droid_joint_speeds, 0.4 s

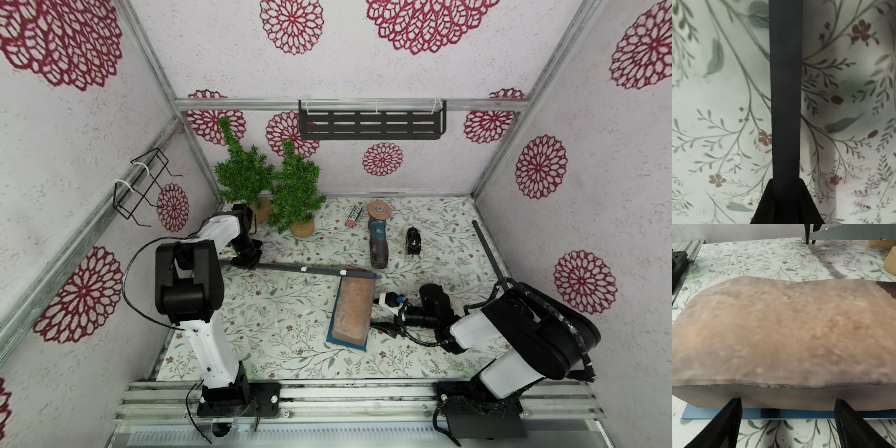R joints 29 97 12 52 -43 -21, 208 -60 49, 22 90 -39, 97 -24 -1, 69. L joints 5 116 83 -57 0 -72, 375 339 47, 2 0 -100, 97 -24 2, 14. Camera -56 59 795, 63 0 -77, -1 -100 0

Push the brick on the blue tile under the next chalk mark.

[0.07, 0.04, 0.05, 0.02, 0.06, 0.04, 0.26, 0.00, 0.00, 0.00, 0.00, 0.00, 0.00, 1.00]
